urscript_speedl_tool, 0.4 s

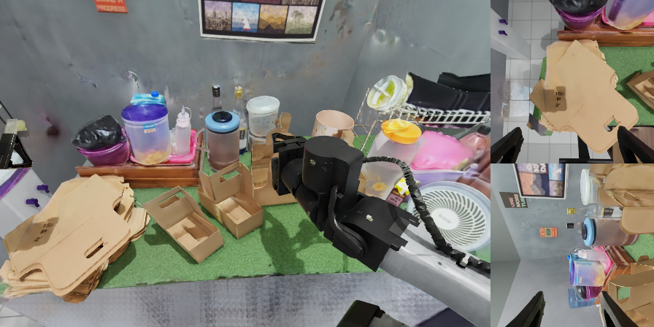R 78 307 391, -28 16 95, 9 99 -14, 58. L -449 305 322, -6 87 48, 100 2 9, 93. Camera 629, 3 67 74, 100 -4 0

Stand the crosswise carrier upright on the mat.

halt
